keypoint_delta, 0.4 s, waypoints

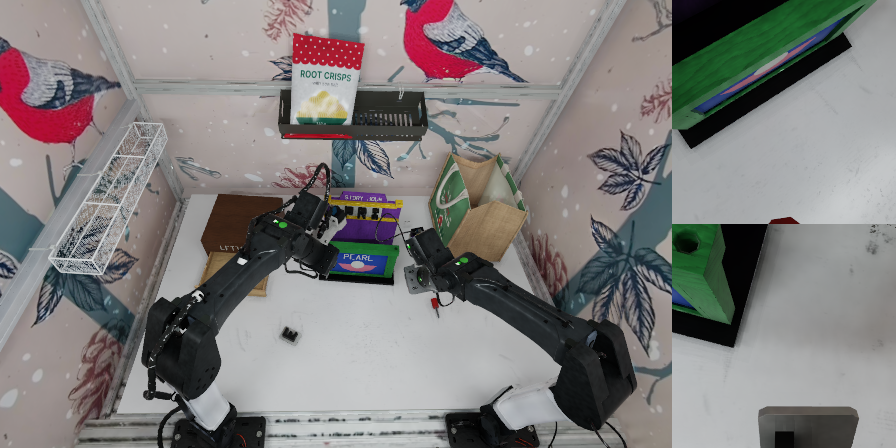R 231 769 459, 1 85 53, 98 -12 17, 6. L 1 714 463, 42 86 28, 79 -19 -59, 17. Camera 919, 2 78 63, 100 -2 0

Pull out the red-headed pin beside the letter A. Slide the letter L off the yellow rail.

R505513488509529425496532427 L535542480438530465460522439
